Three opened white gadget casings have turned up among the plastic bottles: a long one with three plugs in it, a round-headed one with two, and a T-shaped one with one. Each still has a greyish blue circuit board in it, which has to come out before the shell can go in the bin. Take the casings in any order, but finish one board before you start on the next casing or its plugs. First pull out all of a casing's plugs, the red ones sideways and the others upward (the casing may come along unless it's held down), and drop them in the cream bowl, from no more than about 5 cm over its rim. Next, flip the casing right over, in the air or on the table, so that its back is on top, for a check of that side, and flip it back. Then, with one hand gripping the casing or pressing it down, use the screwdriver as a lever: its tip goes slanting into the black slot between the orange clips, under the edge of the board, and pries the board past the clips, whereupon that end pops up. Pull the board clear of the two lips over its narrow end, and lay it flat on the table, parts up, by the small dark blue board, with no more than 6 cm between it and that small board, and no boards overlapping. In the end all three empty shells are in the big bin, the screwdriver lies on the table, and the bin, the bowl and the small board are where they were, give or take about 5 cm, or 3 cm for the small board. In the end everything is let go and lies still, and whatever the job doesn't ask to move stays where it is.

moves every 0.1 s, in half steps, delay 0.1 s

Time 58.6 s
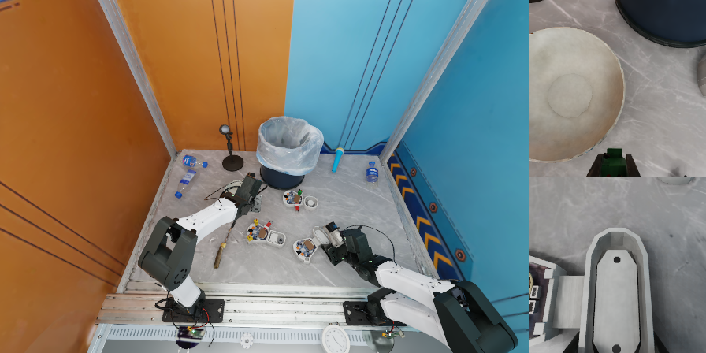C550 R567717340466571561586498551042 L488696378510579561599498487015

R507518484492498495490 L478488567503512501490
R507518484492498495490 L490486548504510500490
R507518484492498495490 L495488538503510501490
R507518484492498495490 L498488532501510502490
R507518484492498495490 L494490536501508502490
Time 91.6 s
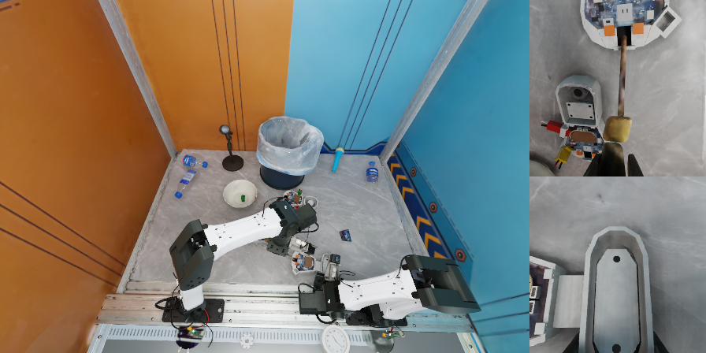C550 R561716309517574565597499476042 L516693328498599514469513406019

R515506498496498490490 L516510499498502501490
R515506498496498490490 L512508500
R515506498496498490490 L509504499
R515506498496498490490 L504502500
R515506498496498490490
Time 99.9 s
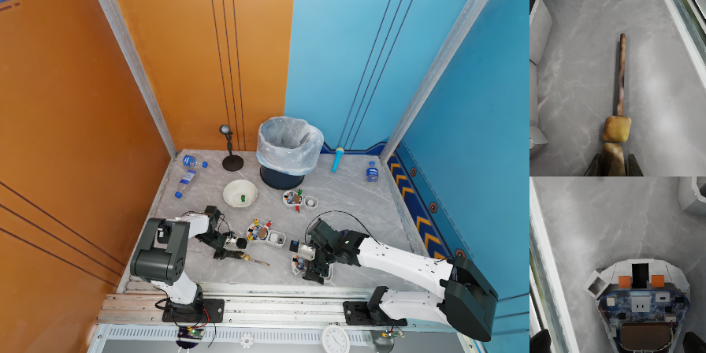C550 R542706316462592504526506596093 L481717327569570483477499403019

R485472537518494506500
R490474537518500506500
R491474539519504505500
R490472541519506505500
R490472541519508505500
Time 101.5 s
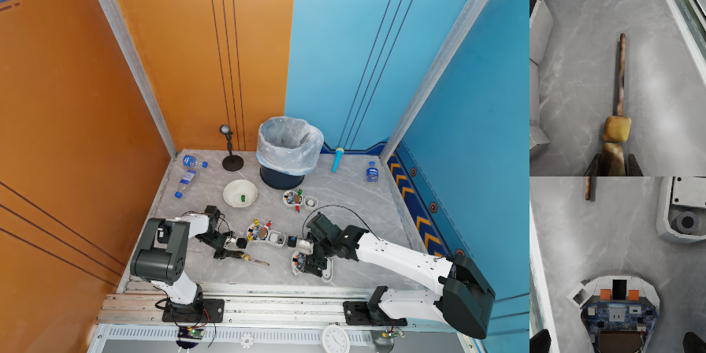C550 R539703321460591510521499598093 L481717328569570483477500403019

R493532504498502501500 L499500498501500502528
R495540503 L499500498501500502523
R501552497
R508550490494502494500 L491476501502498511507
R508542490495502496500 L485456502503498517507
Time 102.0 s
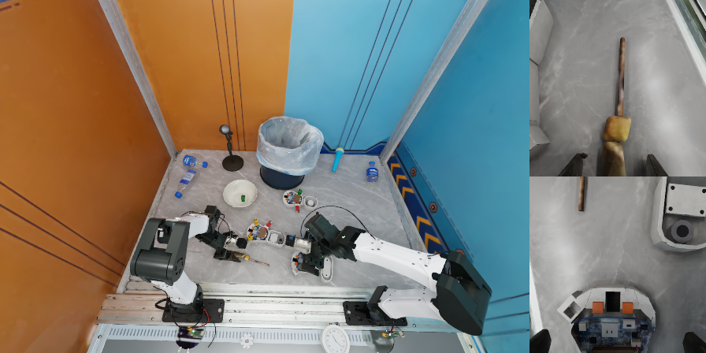C550 R538705323458590512522498597093 L481717328569570484477500403047

R508536490495500496500 L482444504505498520500
R510532489495500496500 L481452500503500520500
R512532488494500494500 L487468487497500525516
R512532485493500493500 L491476482496500531516
R512532485493500493500 L495478484498500532508
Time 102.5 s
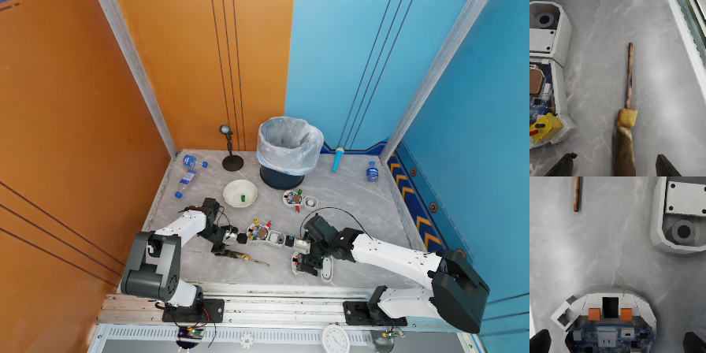C550 R537707324457589513523497597093 L480708330562577488477503403064

R514532484493500493500 L493484493499496524500
R515530486493500493500 L491488496500494523520
R515530486493500493500 L492490495500494523520
R514530484493498493500 L496484498504498526510
R512524485494498494500 L497480499506498525500
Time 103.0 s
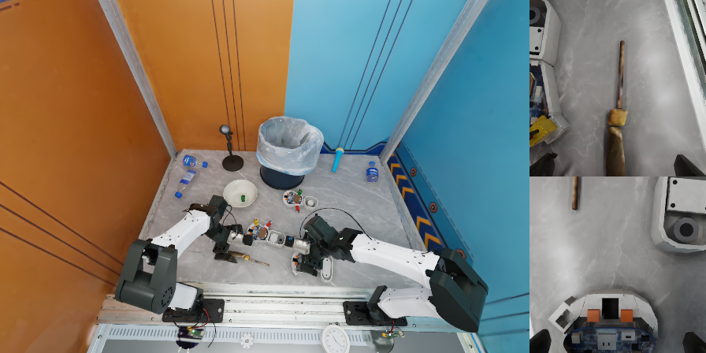C550 R537709323458590512523498597093 L481705328552585488477500403087

R509514492 L496480500506496525500
R503504498 L493488500504494518500
L489492502504494514500
L490496504502496511500
L491496505502498508500
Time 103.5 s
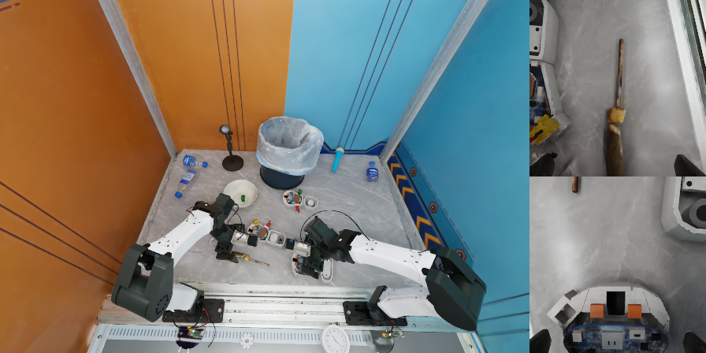C550 R539711322459591510523500597093 L481703327544589490478500403087

L493494504503500505500
L496494505
L498496504
L498496504
hold
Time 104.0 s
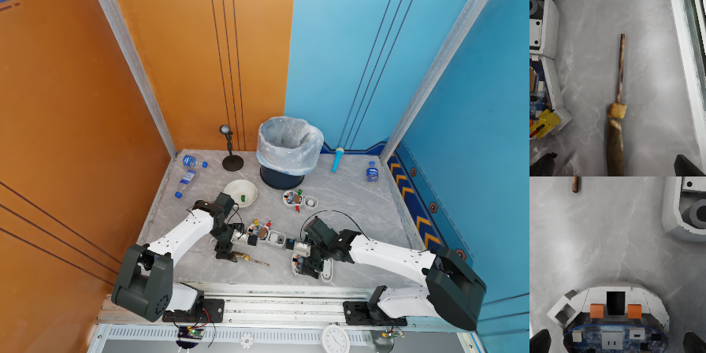C550 R539711322459591510523499597093 L480703328542590490478500402087

hold
hold
hold
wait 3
R499500498500500500473
R499500498500500500473
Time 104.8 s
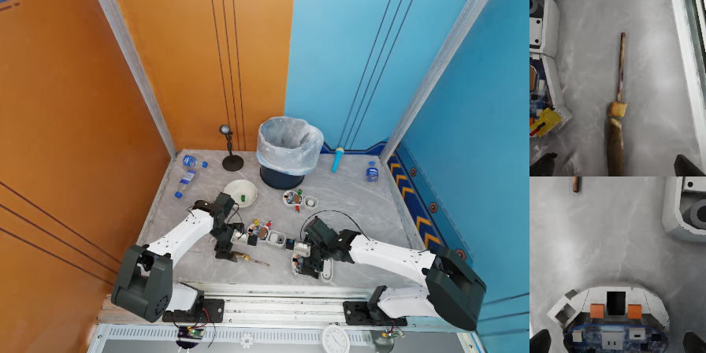C550 R539711322459591510523499597086 L480702328541591491478500402087

R499500498500500500486
R500500500500500500494
R500500500500500500494
R500500500500500500494
R499500498500500500504
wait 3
R492498502
R484496505
R478484506
R475472508
R484450508500504500500
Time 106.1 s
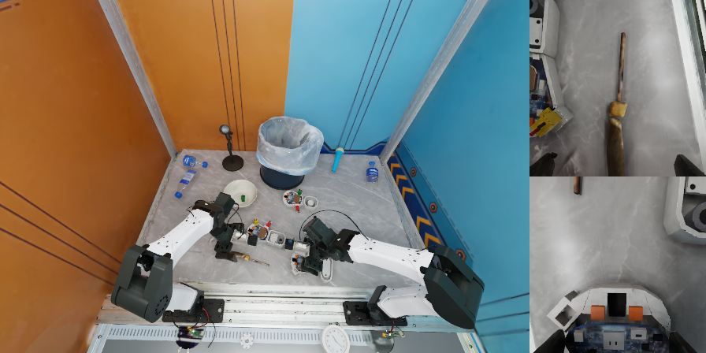C550 R538711322460591509522500598072 L480702328541591491478500402087

R496434509
R529446513500512496500 L530500496501500502500
R559462513499518494500 L560502491501500506500
R579478515498520492500 L580504493504498510500
R587492512496520490500 L583506501505492511500
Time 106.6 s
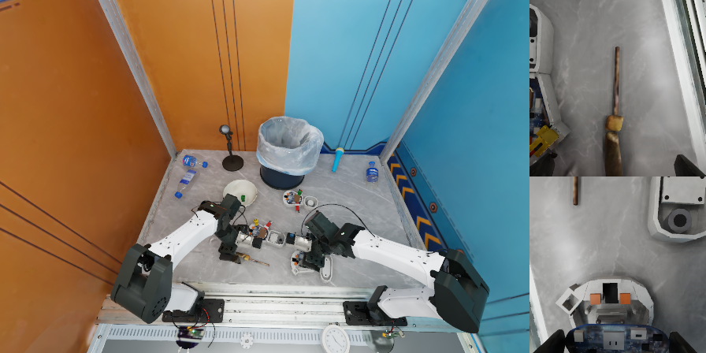C550 R540704324461591511528501596072 L486702325540591489474500404087

R595504505494518487500 L578514508504486514500
R597512501493516485500 L579516510502484515500
R595510502493516485500 L582516511504484514500
R595508502494514487500 L583514513504484514500
R594508501494514487500 L583514510506486513500
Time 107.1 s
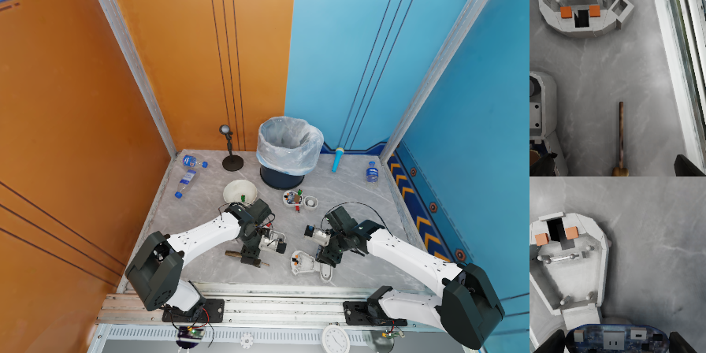C550 R558705328469594513544502590072 L503702323534594490473499404087

R594510501494514487500 L582516508507486515500
R593510499494512487500 L581516506507488515500
R593510499494512487500 L581516506507488515500
R593510499493512485500 L577518507507488515500
R593510499493510485500 L570520504505488516500
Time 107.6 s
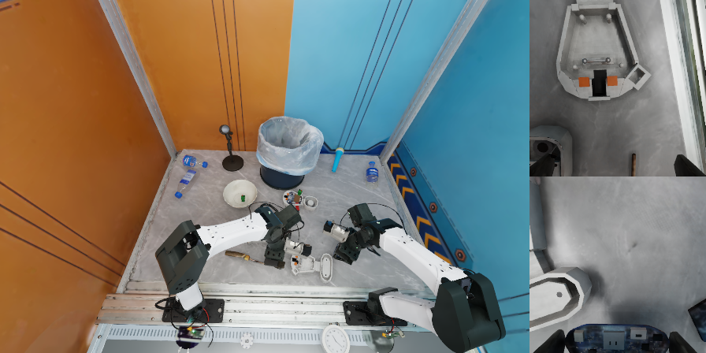C550 R577707331476596515557502582072 L522702322528596493474500403087

R589512497492510484500 L562520502503488517500
R564512494492504486500 L539520502502490515500
R547516492493500488500 L534520502503490512500
R540520492494500490500 L529520501504492514500
R539524495495502491500 L536520501503494512500
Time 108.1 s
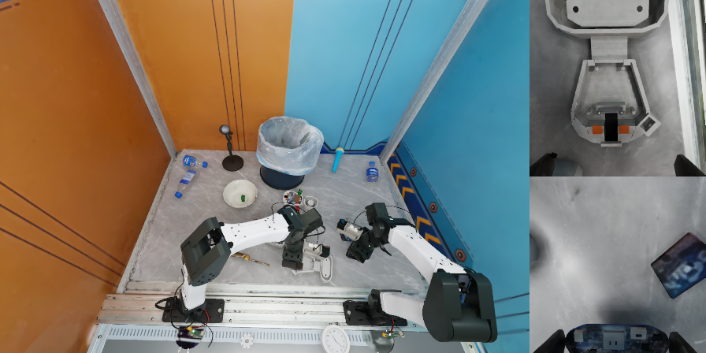C550 R589710332481597514564501577072 L534702321523597495477500403087

R532520495495502491500 L529522501503494512500
R521520496498498492500 L517522501503494512500
R514522496499498494500 L511522503503494512500
R510524494499498494500 L513520502502496511500
R510522494497498495500 L513522502504496510500
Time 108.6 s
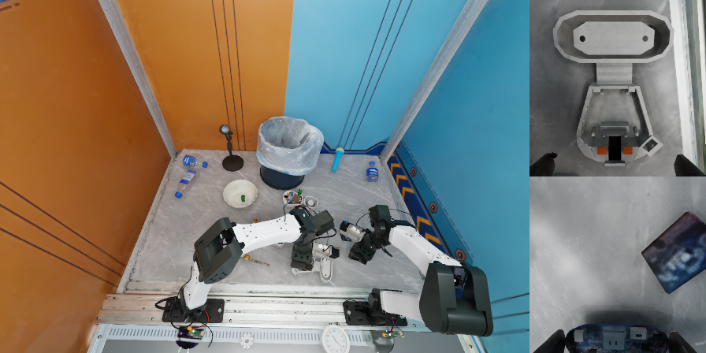C550 R593714332483598513565501576072 L540703321521598496477500403087

R510518496499498494500 L511522503504496510500
R511514498499500494500 L507522503502496508500
R510510496499500494500 L509522504502496508500
R509506495497500495500 L509522504502496508500
R510502494497500495500 L509522504502496508500
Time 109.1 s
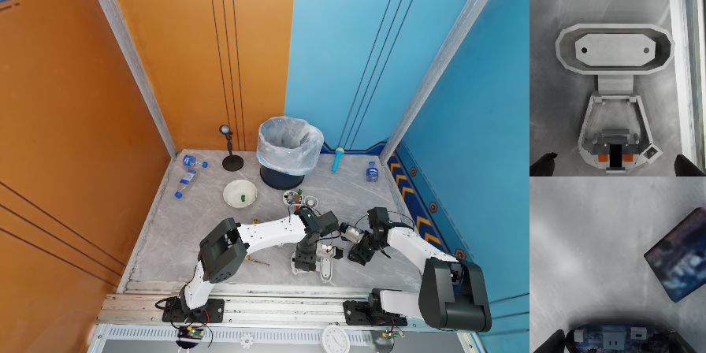C550 R593717332483598514565500576072 L543703321519598496478500403087

R509502492494500494500 L504522502502496508500
R508502490494500494500 L499522503502498508500
R508502490494500494500 L498522504502498508500
R507500493497500495500 L499522506502498508500
R506500494 L499522506502498508500
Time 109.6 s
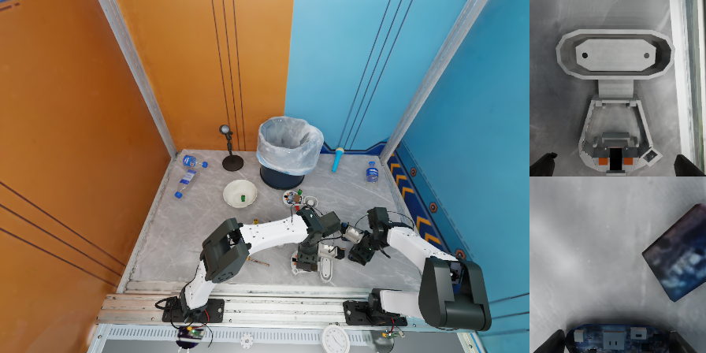C550 R594717332484598514565500576072 L544703321519598496478500402087

R504500495 L499520503501498506500
L498512501
hold
hold
hold
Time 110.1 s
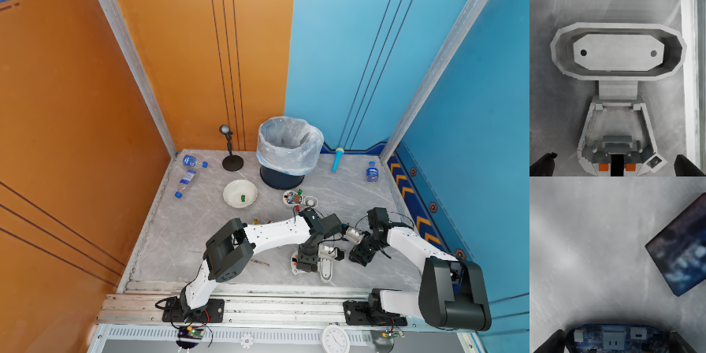C550 R594717331486598512565500576072 L544705321515599497479500402087

hold
R498498501501500502515 L510514496
R498498501501500502515 L520530490
R498498501500500500510 L521546492
L517558494
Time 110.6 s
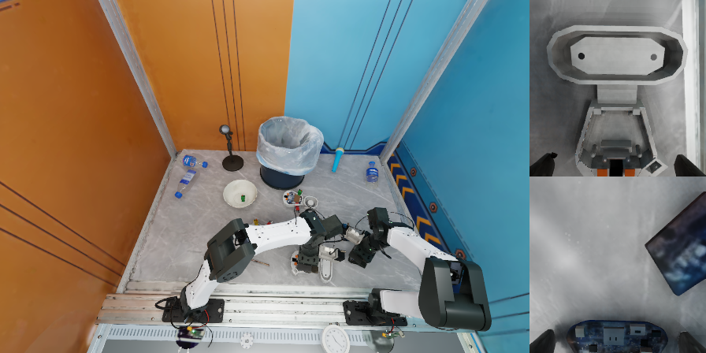C550 R594717331486598512565500576086 L545707320515599497479500402087

L512560500
L506564501
L503548501
L503532501
L503514501
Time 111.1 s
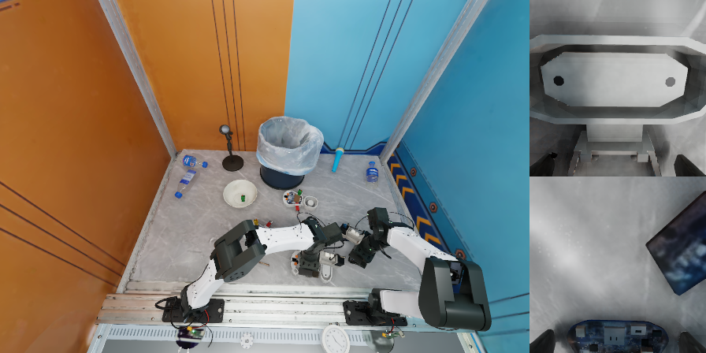C550 R594717331486598512565500576086 L547717320515599497479500402087

L502510499
L499510498
L496510498
L494510499
L494508499
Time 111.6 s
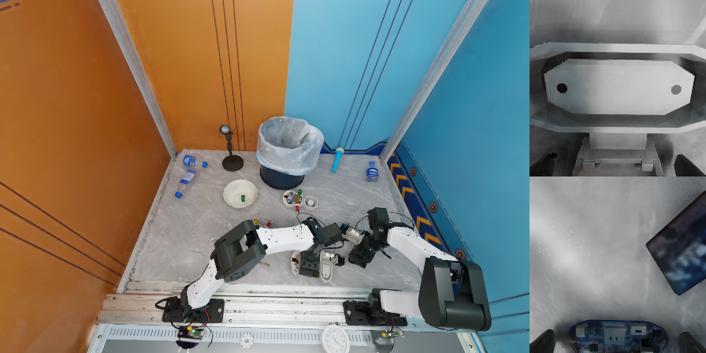C550 R594717331486598512565500576086 L547717320516599497479501402087

L497504499500500500460
L500502500500500500460
L500502500500500500460
L499500498500500500460
L500502500500500500460
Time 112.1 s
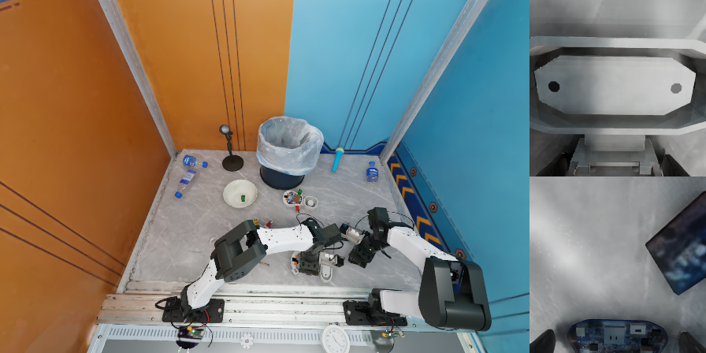C550 R594717331486598512565500576086 L547718320516599497479500402069

L500500500
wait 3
L500472500
L500442500
L499414506504494491490
L501386513508488479490
L502368518512484469490
L494360536514482466490
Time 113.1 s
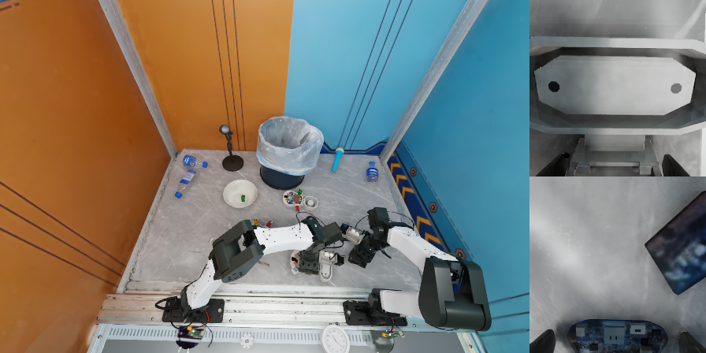C550 R594717331486598512565500576086 L546713319516599498481501402069

L489370554513482464490
L484394566512482467490
R494464501505496509500 L474396584513478464490
R488428503509492515500 L473384594514478458490
R464432506512490523500 L477376592518480456490
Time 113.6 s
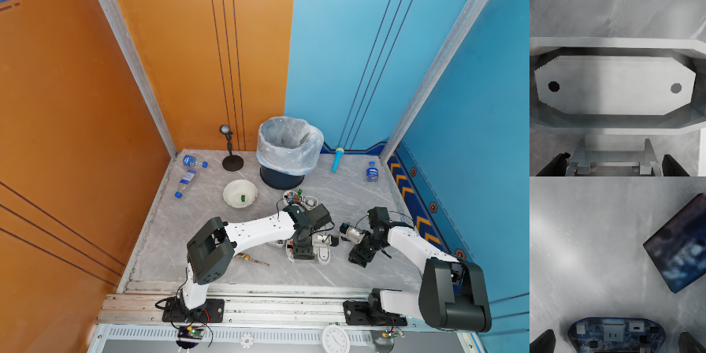C550 R594715332485598514565499576086 L540697329530595507494509401069

R439458500511486529500 L484372585518484454490
R420490488503484531500 L490382572518490456490
R432502485500486526500 L500406547514496466490
R431504491502490527500 L499408548514496466490
R425508497506492529500 L496402551516494465490
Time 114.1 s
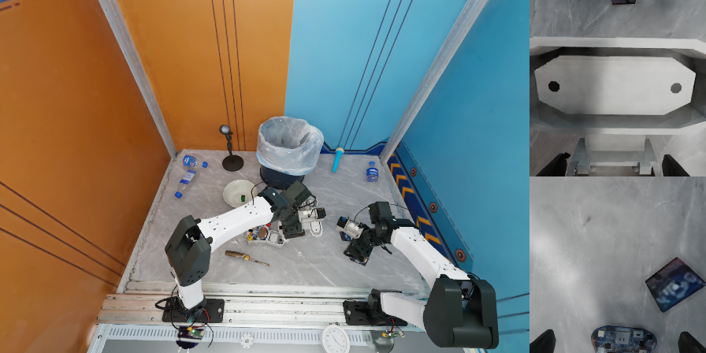C550 R586706335473594521559499581086 L534685344543588518510515402069

R411508501508490533500 L490386565518492461490
R430506501508494528500 L492392556519494462490
R431502507508494528500 L494386555521494461490
R425500511512494530500 L497380556523496460490
R412502509513490532500 L493372565523494458490
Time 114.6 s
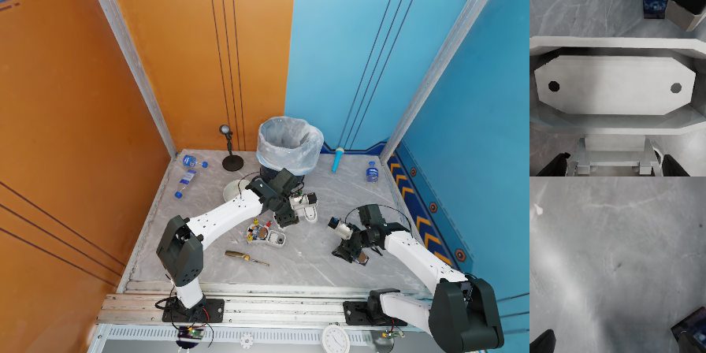C550 R573707335459588524554502584086 L529678353550583524520516403069

R430504505510494527500 L497380556524496462490
R432500511511494529500 L499370559527494460490
R427498514512492530500 L500356561529494456490
R440502509508494525500 L504362549527498460490
R435504509508492528500 L498354558530494458490
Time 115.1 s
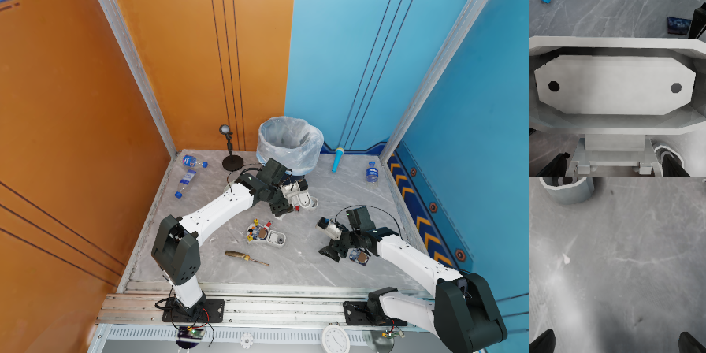C550 R560706337447580527548502588086 L525673363556577530528516406069

R450502507506496522500 L505366542526498463490
R437502508508492525500 L498358550527494460490
R426500510511490529500 L494348562530492458490
R441502508507492524500 L496360551530494461490
R437498508510492527500 L494356555530494461490
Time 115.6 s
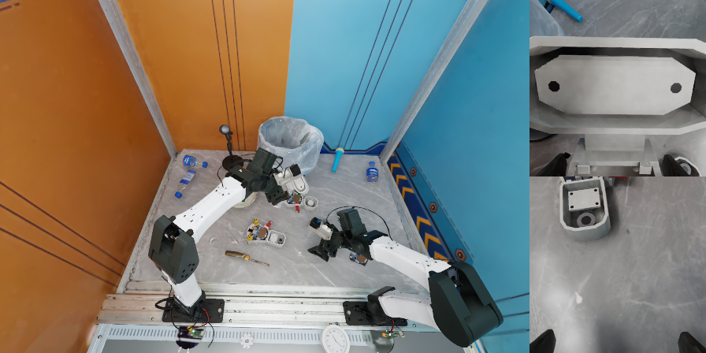C550 R550707339437572528544503590086 L521665372561569538537517409069

R451494509509494523500 L501372539528498466490
R440496506511490526496 L495358550531496462490
R434496508512490528500 L491354562533492461490
R425496508513488529500 L483346572533490459490
R443492507512490523500 L492364556530494465490
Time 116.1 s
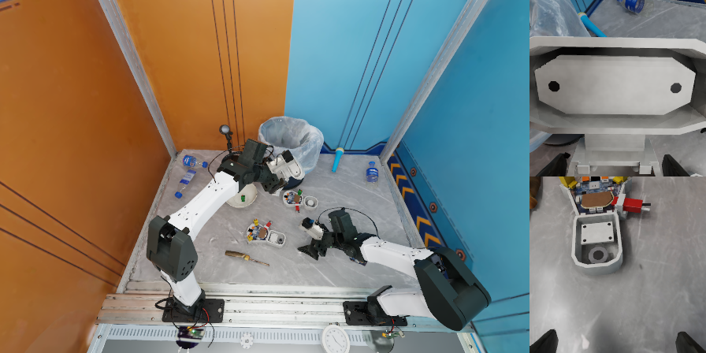C550 R540708340429564529540503592083 L518655380565560546545517413069

R463486509510494520500 L501388539526498470490
R463484509513494520500 L503394543524498471490
R452490506511492521500 L493384558527494467490
R443496502512490523500 L485366575531490462490
R458494500510492520500 L486372561531492467490
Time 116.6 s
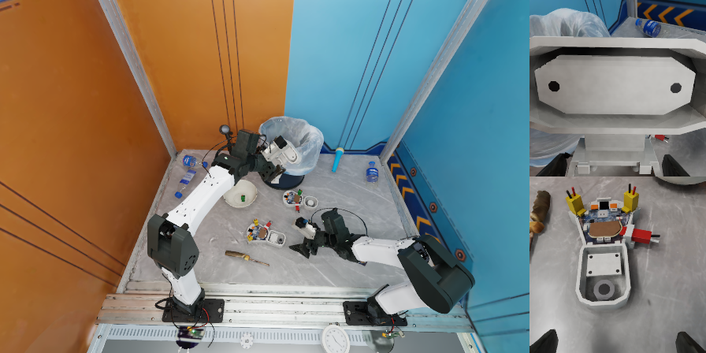C550 R532708342422556529537502593083 L515648389568552553553515417069

R463486504510492520500 L493368561533492466490
R464484503510492520500 L499366564534492463490
R463490501509492518500 L500368568535492462490
R468490501509492515500 L499370578537488461490
R473484502509494515500 L505370584536486459490
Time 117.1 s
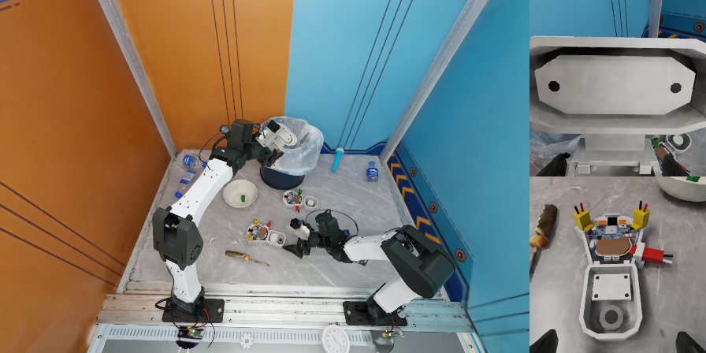C550 R526709342418550528534502594083 L513641401568540561563511423069

R477482505509494515500 L508366586538484458490
R482482502508496514500 L515372589540482459490
R487486501506496510500 L518378587540480459490
R488486500505496509500 L522380590542478458490
R492490498504496507500 L514382562540484466490
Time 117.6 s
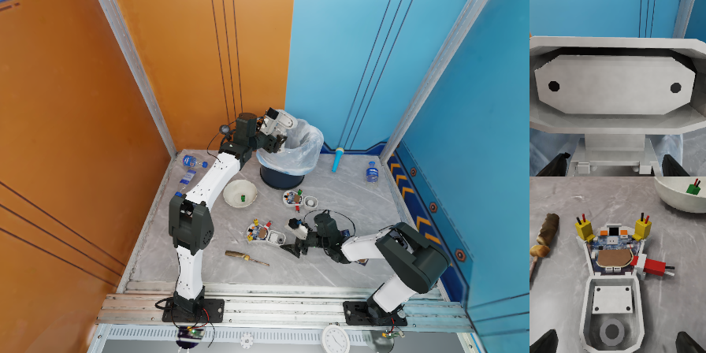C550 R523708343416546529533501594083 L517638418566526571572504431069

R492490498504496507500 L520384556538484467490
R492492498504496507500 L526380557540484466490
R494496499503496505500 L531376566542482462490
L522414552533484470490
L509446534524488478490
